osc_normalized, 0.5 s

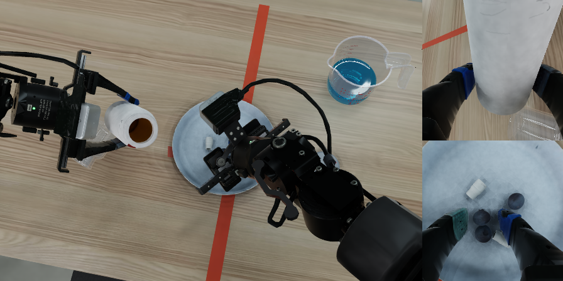R 304 11 19, 36 40 -84, 75 -66 0, 29. L 301 155 92, 21 -82 -53, -88 8 -47, 50. Camera 57 -6 656, 38 6 -92, 15 -99 0

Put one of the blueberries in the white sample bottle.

[0.000, 0.000, -0.004, -0.007, 0.010, -0.003, 0.82, 0.000, 0.000, 0.000, 0.000, 0.000, 0.000, 0.46]
